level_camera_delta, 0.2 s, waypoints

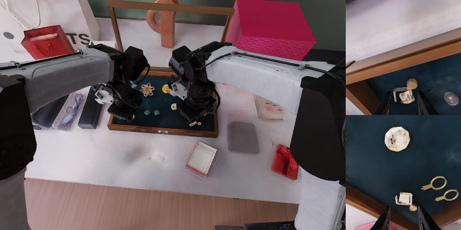R 78 512 294, 1 100 -1, 78 0 63, 39. L -129 533 309, 0 100 0, 39 0 92, 38. Camera 553, 2 86 51, 100 -3 0

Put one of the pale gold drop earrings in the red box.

R500514500500500501500 L499502499499500501501
